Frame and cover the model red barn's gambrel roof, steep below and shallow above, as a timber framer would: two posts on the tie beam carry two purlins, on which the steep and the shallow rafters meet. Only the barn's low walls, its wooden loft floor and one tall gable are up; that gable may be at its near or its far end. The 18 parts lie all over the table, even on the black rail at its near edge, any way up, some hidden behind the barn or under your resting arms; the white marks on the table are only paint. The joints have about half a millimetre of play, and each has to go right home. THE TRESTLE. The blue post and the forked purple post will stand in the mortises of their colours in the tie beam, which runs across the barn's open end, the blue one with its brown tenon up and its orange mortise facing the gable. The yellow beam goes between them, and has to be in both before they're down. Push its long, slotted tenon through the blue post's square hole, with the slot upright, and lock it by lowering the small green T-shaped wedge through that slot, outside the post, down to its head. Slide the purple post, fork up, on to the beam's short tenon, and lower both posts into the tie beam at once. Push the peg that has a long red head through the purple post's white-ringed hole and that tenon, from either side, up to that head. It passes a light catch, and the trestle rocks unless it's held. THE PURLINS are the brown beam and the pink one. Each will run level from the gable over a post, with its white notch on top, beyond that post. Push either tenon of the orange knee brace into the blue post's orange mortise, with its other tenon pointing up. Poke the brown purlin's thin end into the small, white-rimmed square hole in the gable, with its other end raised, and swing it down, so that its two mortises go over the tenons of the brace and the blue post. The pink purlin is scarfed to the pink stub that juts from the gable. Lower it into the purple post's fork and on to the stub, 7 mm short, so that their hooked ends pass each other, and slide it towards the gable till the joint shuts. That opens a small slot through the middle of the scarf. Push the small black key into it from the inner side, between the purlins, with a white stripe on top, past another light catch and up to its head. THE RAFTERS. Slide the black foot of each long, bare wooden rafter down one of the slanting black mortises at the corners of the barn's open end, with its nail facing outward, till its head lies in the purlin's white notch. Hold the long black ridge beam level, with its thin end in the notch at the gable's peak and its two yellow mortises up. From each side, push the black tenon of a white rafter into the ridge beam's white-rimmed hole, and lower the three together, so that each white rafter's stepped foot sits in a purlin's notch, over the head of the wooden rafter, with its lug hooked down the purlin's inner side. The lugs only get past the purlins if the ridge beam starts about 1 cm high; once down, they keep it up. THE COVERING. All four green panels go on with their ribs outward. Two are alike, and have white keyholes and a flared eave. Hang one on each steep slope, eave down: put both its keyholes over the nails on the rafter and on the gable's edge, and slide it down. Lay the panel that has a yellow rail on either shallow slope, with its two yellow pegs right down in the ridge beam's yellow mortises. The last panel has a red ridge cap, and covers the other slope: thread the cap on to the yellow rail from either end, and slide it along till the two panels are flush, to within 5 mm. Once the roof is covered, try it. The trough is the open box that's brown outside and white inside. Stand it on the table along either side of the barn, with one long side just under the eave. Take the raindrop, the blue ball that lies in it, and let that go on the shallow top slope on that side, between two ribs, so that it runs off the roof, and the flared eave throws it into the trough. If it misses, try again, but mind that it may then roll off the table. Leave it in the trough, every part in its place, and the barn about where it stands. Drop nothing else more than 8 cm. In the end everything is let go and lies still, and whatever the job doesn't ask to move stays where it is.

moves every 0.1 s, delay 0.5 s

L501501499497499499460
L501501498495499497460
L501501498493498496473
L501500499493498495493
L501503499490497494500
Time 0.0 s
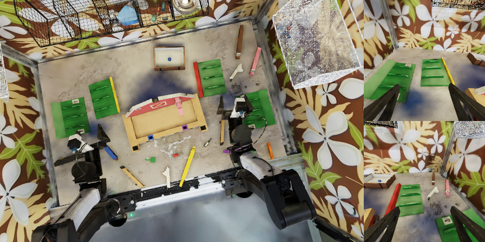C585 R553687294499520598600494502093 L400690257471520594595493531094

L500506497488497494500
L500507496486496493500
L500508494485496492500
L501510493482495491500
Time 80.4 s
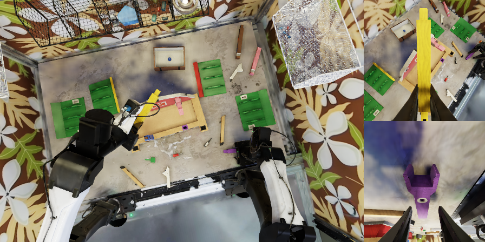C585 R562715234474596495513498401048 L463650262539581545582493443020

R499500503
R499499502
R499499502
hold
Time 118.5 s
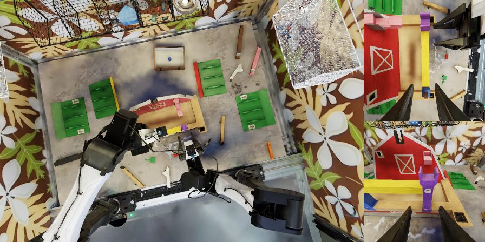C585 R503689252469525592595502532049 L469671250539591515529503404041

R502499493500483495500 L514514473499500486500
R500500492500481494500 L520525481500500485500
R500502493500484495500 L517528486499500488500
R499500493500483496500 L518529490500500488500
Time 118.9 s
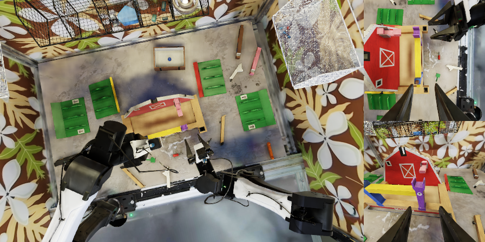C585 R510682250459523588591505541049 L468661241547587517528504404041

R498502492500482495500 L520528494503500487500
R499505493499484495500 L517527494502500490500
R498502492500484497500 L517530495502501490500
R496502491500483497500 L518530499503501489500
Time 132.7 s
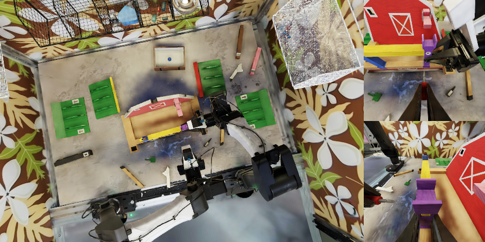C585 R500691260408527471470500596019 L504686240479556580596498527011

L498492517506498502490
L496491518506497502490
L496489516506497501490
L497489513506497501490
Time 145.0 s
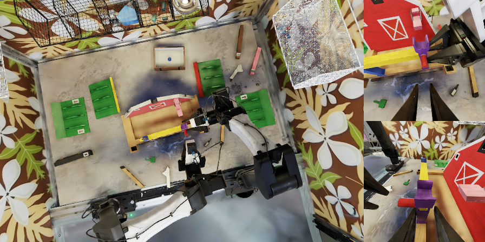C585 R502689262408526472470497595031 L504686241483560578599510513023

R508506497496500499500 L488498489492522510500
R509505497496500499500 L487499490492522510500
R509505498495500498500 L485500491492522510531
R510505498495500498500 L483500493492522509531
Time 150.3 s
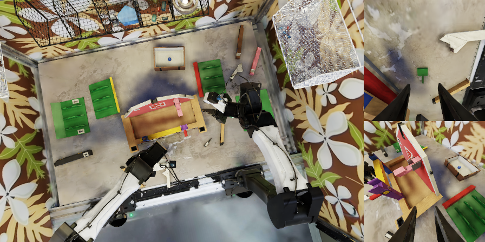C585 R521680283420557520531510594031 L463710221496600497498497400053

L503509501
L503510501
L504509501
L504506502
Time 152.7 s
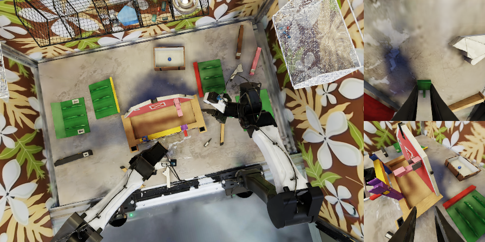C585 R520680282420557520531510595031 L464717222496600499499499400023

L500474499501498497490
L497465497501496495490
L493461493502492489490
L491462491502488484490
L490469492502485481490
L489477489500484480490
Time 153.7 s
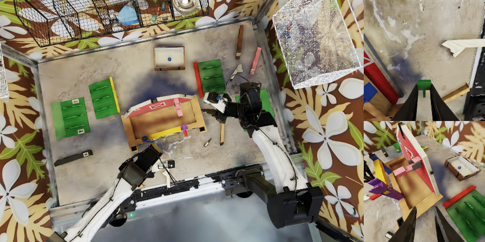C585 R520680282420557520531510595031 L464706222508600504506503400023

L502479501504489474490
L503479502505489473490
L504478502506491473490
L504478502506491472490
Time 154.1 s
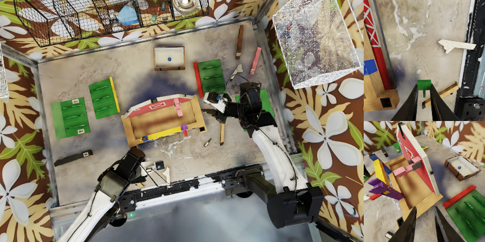C585 R520680282420557520531510595031 L460701219526596507523501403023

L504476503507493472490
L504475504508494472490
L505474504509496471490
L505473504511497471490
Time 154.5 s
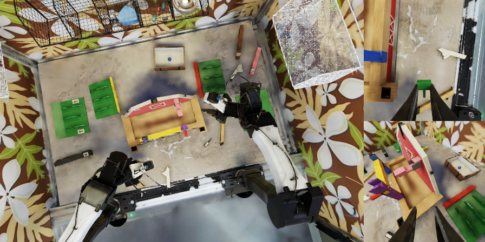C585 R520680282420557520531510595031 L458697218546587516537497407023

L504472504512498471490
L504470505513500471490
L504469505515502471490
L503468505516504472490
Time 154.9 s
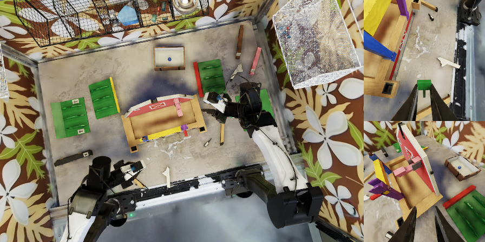C585 R520680282420557520531510595031 L456693219564573526546491412023

L503468505518505474490
L502467505519507476490
L502469504518508481490
L500471504518508484490
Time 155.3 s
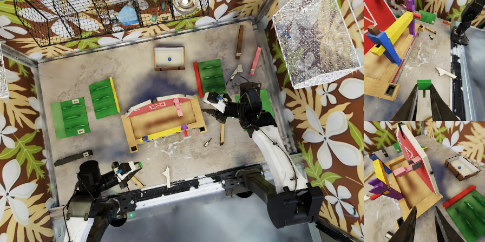C585 R520680282420557520531510595031 L456689220578552535549485414023

L500474503517507488490
L499478502516507490490
L499478501516507492490
L498480502515506494490
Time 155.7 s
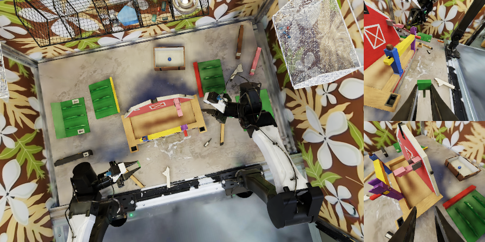C585 R520680282420557520531510595031 L456684222588528539545483412023

L498482501514505495490
L498483501514505497490
L498485500513504498490
L498486500512504499490
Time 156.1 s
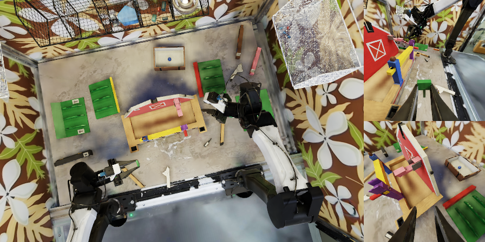C585 R520680282420557520531510595031 L456680223592513536538485409023

L497480506510503499490
L496475513509502500490
L497470527508501500490
L498468537508500501490
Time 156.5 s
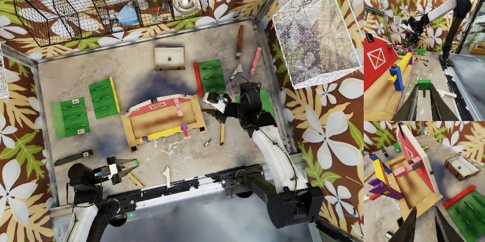C585 R520680282420557520531510595031 L456677225595505532533490406023

L500471541506500501490
L500478529506499501490
L502488527506498501490
L504496525505497501490
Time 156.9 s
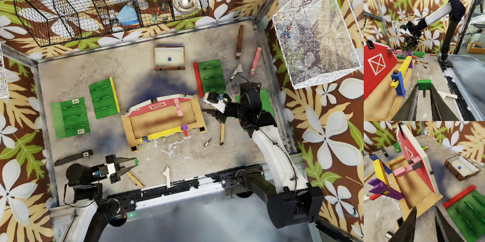C585 R520680282420557520531510595031 L455674227596502529529493405023

L506498527505497501490
L503494522507497501490
L502495517508497501490
L502497512508497501490
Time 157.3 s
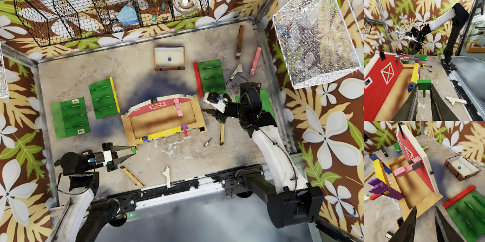C585 R520680282420557520531510595031 L455667238596501527527495404023

L503498510508497501490
L502498509508497501490
L502498508507497501490
L502500506507497501490
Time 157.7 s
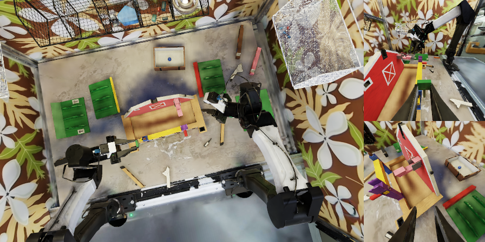C585 R520680282420557520531510595031 L457670243596502527527493404023

L501498505506497501490
L499499504506497500490
L498500503505497500490
L498500502504497500490
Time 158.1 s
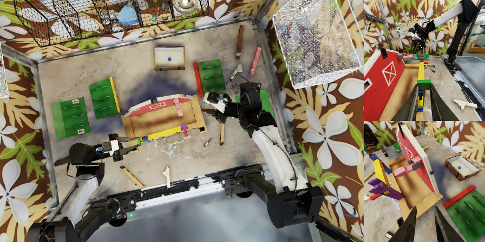C585 R520680282420557520531510595031 L459672245596502527527494404023

L498498502504498501490
L498496502505498501490
L498496502504498501490
L498496502505498501490
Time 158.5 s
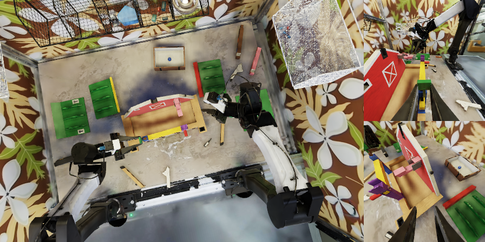C585 R520680282420557520531510595031 L459673246596501527527496404023

L498496502505498501490
L498496502504498501490
L499496501504498500490
L499496501503499500490
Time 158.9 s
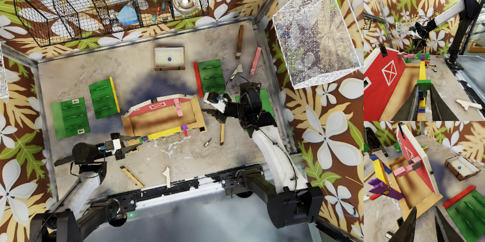C585 R520680282420557520531510595031 L459674246596501528528495404023

L500496500
L500498499
L500498499
hold
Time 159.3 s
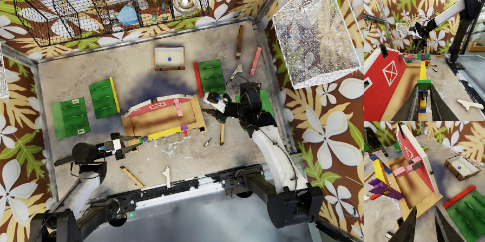C585 R520680282420557520531510595031 L459674247596501528528497404023

hold
hold
hold
L499504500
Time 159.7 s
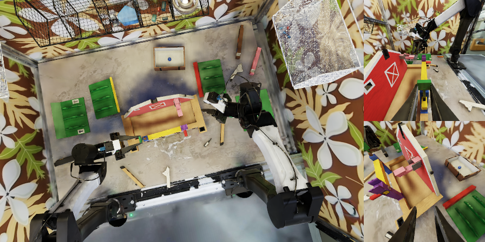C585 R520680282420557520531510595031 L459673247596501529529500404023

L499506500500500501490
L499507500
L499510500
L499512500
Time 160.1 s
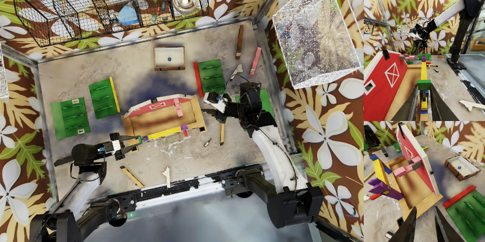C585 R520680282420557520531510595031 L459673247596501529529500404023

L499512500
L499510501
L499507501
L499506501
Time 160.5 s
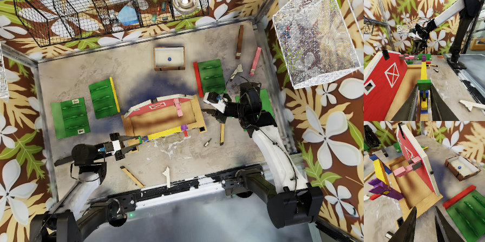C585 R520680282420557520531510595031 L459673247596501529529501404023

L499506501
L499506501
L499505501
L499504501
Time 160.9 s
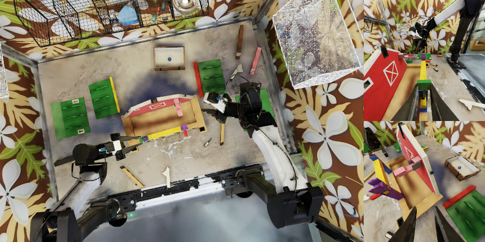C585 R520680282420557520531510595031 L459675246596501529529500404023

L499504501
L499504501
L499504501497499500490
L499504502497499500490
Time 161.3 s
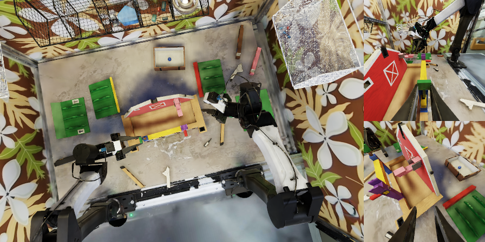C585 R520680282420557520531510595031 L459675246596501529529501404023

L499504502497499500490
L500500500500500500490
hold
hold
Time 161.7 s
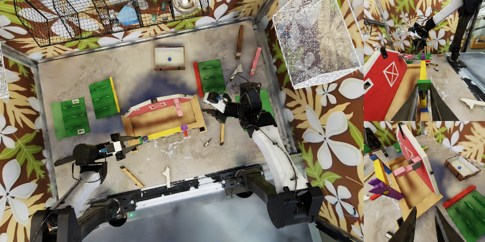C585 R520680282420557520531510595031 L459675246596501528528503404023

hold
L499495502498499500490
L498490503497499500490
L498490503497499500490
L499490502
L500490502
L500490501503499501490
L500493501504499501490
L500496501504500501490
L500496501504500500490
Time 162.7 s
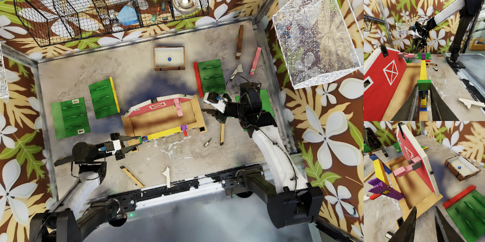C585 R520680282420557520531510595031 L459675246596502528528498404023

L500494501505501500490
L500494501505501500490
L500493500505501500490
L501492500505501500490
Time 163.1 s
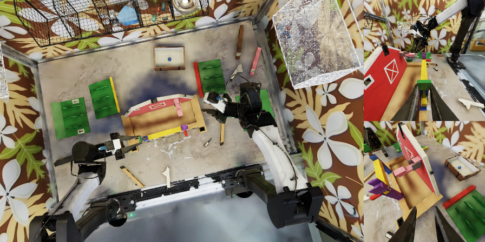C585 R520680282420557520531510595031 L459675247595503530530497405023

L501492500505501500490
L501493500505501500490
L501493500504501500490
L501495500503501500490
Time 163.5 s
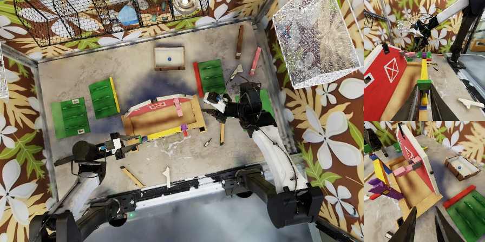C585 R520680282420557520531510595031 L458676247595503530530496405023

L501496499
L501497499
L501498499
L501498500
hold
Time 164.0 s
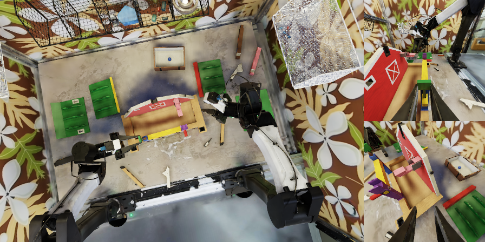C585 R520680282420557520531510595031 L458675247595502530530499405023

hold
hold
hold
L501499498
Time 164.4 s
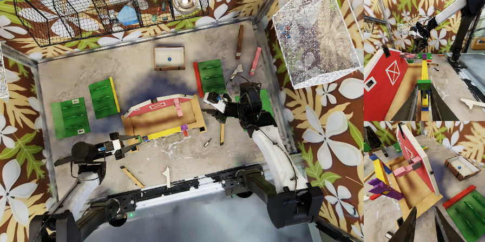C585 R520680282420557520531510595031 L458674247595502530530501405023

L503498497500502500490
L502501497
L502505498
L502507498
L501510499
L501510499
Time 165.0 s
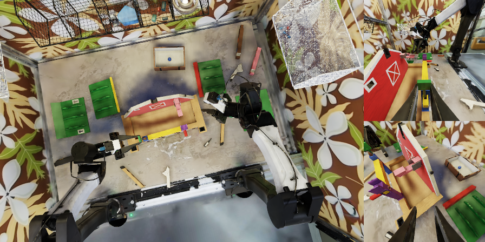C585 R520680282420557520531510595031 L458674247596502529529501404023

L501510499
L501508498
L501507498
L501508498
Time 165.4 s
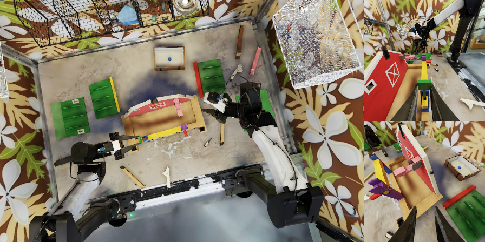C585 R520680282420557520531510595031 L459674247596502529529502404023

L501508498
L501507498
L501505498
L501504498
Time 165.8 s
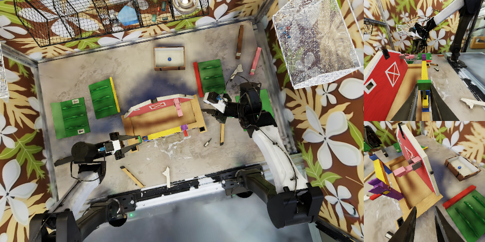C585 R520680282420557520531510595031 L459674247596501528528502404023

L501504498
L501503499
L501503499
L500503500497499500490
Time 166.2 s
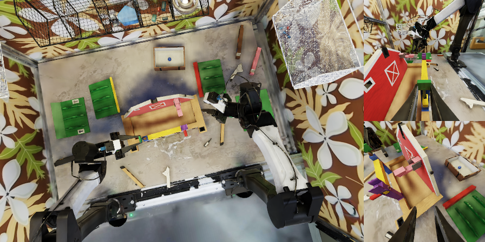C585 R520680282420557520531510595031 L459675247596502528528501404023

L500503499497499500490
L500503500497499500490
L500503500497499500490
L500496499
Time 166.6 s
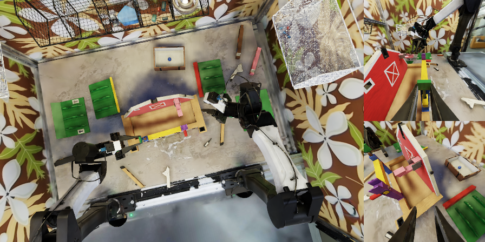C585 R520680282420557520531510595031 L459675247596501528528503404023

L501489499498499501490
L501489499
L500490500
L498490503504498501490
L498489504506499500490
L498492504506499500490
L498495504506499500490
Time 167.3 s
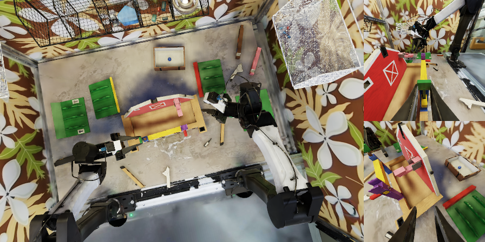C585 R520680282420557520531510595031 L459675246596503528528499404023

L498495504505499500490
L498496504505499500490
L498495504505499500490
L498495504504499500490
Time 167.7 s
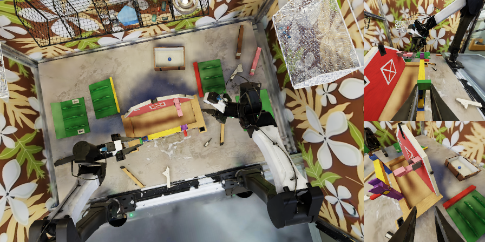C585 R520680282420557520531510595031 L460675245596504528528497404023

L498495503504499500490
L498495503504499500490
L498495503503499500490
L499496502
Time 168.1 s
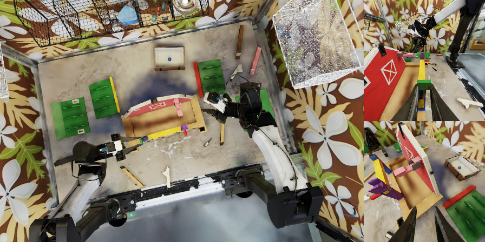C585 R520680282420557520531510595031 L460675245596503528528498404023

L499497502
L500498501
L500498501
L500498501
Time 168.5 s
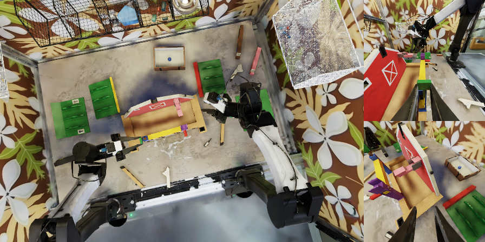C585 R520680282420557520531510595031 L460675246596503529529500404023

hold
hold
hold
hold
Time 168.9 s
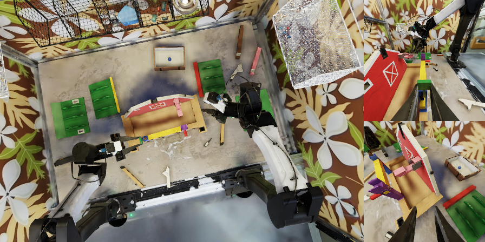C585 R520680282420557520531510595031 L460674246596503529529501404023

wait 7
L498499501
L497498502
L497501502
L497504501
L498508499
L498510499
L498509499
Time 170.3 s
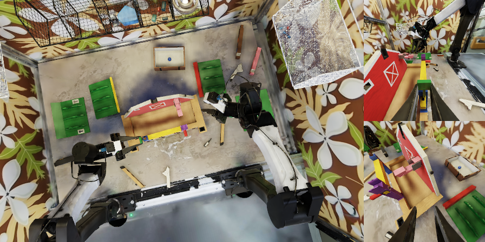C585 R520680282420557520531510595031 L459674246596503529529501404023

L498507498
L499505497
L499505497
L499505497
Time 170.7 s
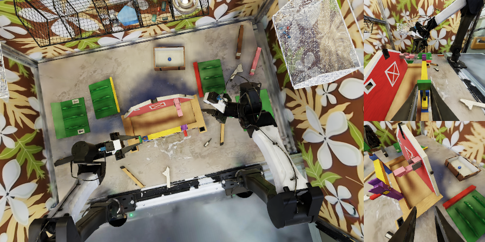C585 R520680282420557520531510595031 L459674247596503529529501404023

L499506497
L499506497
L499505497
L500504497
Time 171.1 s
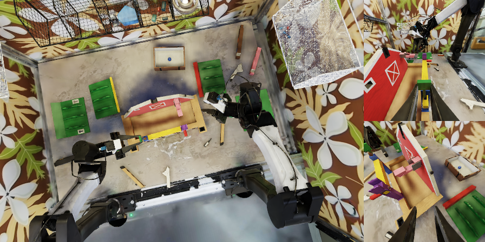C585 R520680282420557520531510595031 L459675247596503529529501404023

L500503497
L500503498
L500503499
L500503499
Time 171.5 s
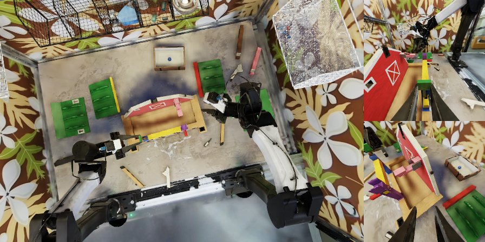C585 R520680282420557520531510595031 L459675247596502529529502404023

L500503499
L500503499
L500503499
L500503499
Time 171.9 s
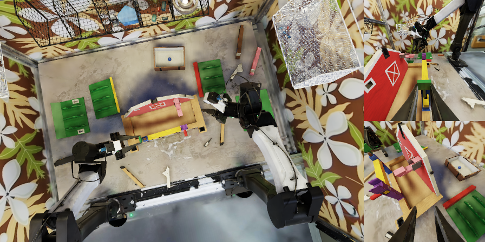C585 R520680282420557520531510595031 L459675247596502529529503404023

L500503499
L500503499
L501496498
L501489496498499500490
L501489497
L501490499
L501490503504499500490
L501490503505499500490
L501492503505499501490
L501495503505499501490
L501495504505499501490
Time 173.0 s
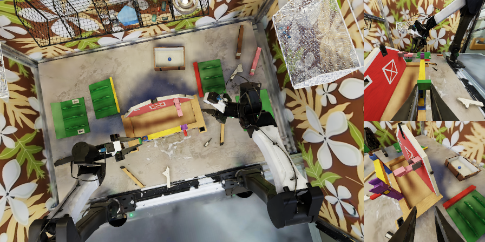C585 R520680282420557520531510595031 L459675245596503529529498404023

L501495504505499500490
L501495504505499500490
L501495503505499500490
L501495503504499501490
L501495504504499501490
L500495504504499500490
L500495504503499500490
L500495503503499500490
